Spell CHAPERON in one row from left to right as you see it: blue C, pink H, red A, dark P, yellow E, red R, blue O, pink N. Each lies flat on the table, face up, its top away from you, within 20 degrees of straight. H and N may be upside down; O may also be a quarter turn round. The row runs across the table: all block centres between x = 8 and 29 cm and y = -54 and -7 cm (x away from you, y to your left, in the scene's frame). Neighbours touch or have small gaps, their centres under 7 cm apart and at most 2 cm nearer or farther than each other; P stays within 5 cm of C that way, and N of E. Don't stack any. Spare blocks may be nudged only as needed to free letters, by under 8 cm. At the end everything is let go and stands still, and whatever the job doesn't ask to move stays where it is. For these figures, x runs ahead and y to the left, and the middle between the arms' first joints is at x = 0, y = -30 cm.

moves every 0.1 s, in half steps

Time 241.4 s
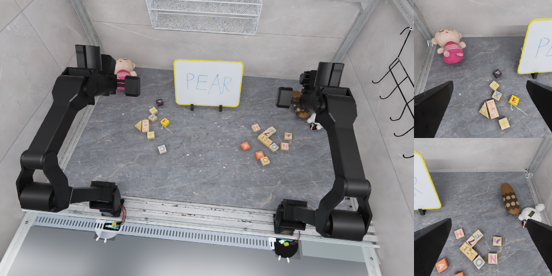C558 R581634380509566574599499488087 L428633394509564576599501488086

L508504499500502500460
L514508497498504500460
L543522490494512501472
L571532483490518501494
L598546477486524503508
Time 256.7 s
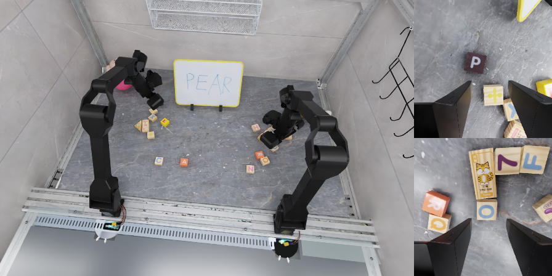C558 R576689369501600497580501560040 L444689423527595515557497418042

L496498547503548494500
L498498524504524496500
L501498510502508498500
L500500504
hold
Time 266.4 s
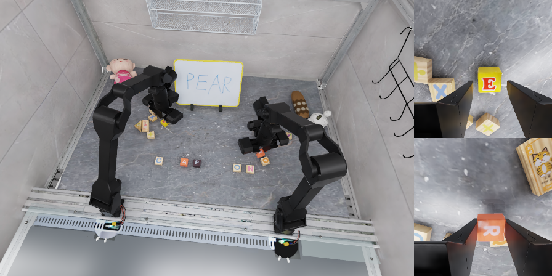C558 R556692359501600497596500528026 L456695399498600496578499438039

R442464479500444500500 L500530500
R419480469500422500500 L502514500500500500479
R408490466502414500500 L500508500500500500479
R404494465502410502500 L498502500500500500492
R404496465500410502500 L500500500500502500494
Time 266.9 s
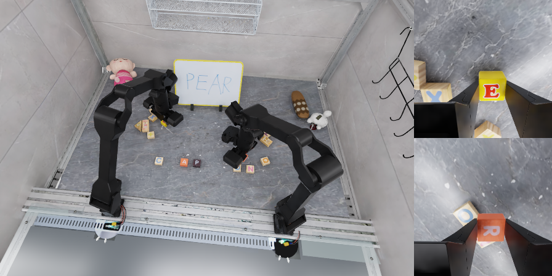C558 R535689351502600498556501583026 L456698399498600496579499438025

R410508466500414500500 L500500500500500500494
R415520468502420500500 L502500500500500500494
R442534477502444500500 L500500500500500500504
R463540487502466502500
R486536495500486500500
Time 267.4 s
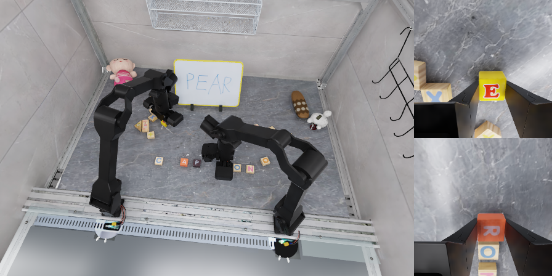C558 R520696345503600499509501600026 L456698399498600496579499438025

R496528500
R500514502500500500514
R500504502500500502514
R500500502500500502509
R498498502
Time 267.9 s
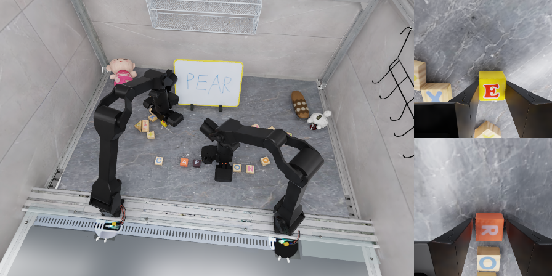C558 R520699345503600498508502600039 L456698399498600496579499438025

R498488500
R498478500
R503464508502504500500
R509456513502508500500
R530458541502526500505
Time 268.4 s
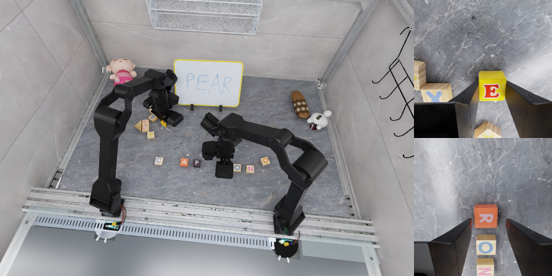C558 R522692347502600498512502599039 L456698399498600496579499438025

R550466566500544500505
R568480586500560500500
R577492597500568500500
R582496603500570500500
R582496603502570500500
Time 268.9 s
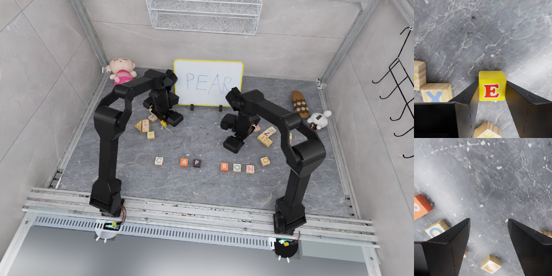C558 R537689367502600497557501582043 L456698399498600496579499438025

R582496603502570500500
R582496603500572500500
R575496591500564500500
R564496580500556500500
R537496553502534500500
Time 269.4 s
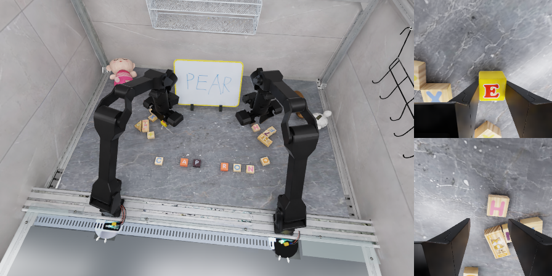C558 R557689392501600497593500535043 L456698399498600496579499438025

R521498526500518500500
R505498510
R502498504
hold
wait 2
R502510500 L500490500
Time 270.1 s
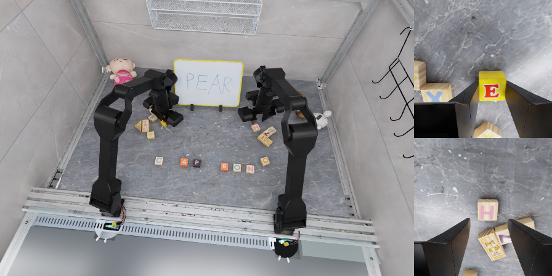C558 R559689394501600496595500531043 L456698399498600496579499438025

R498522500 L500480500
R498536500502502500500 L506464495
R498546498 L511452491500496500500
R498540498 L533456469500490500500
R498528500 L553464447500482500500
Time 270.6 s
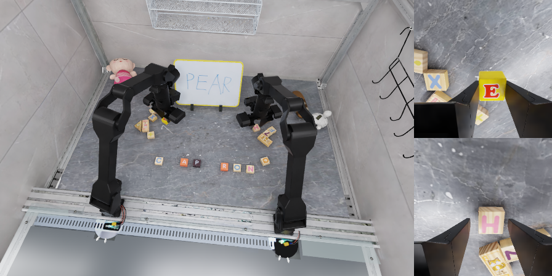C558 R558698393501600497595500530043 L461689395498600495581499442025

R502516500500502500476 L574482427502478500500
R500508500498502500476 L581492416502474500500
R500502500500500500488 L584498412500472500500
R502500500500500500494 L584498414500472500500
R500500500500500500494 L584498414500472500500
